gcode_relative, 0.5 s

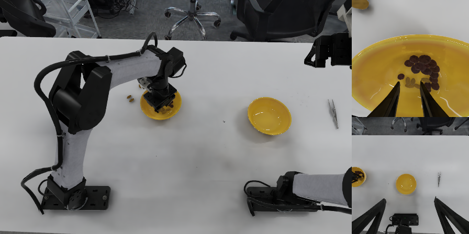R 276 -356 322, 47 1 -88, 0 -100 -1, 92. L 320 63 26, -3 2 -100, 70 -71 -3, 36. Camera -81 2 715, 46 1 -89, 1 -100 -1

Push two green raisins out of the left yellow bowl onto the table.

T1 G91 G1 X0.0 Y0.0 Z0.0 A0.0 B0.0 C0.0 S91.8
T2 G91 G1 X0.4 Y-0.3 Z0.9 A0.0 B0.0 C0.0 S35.6
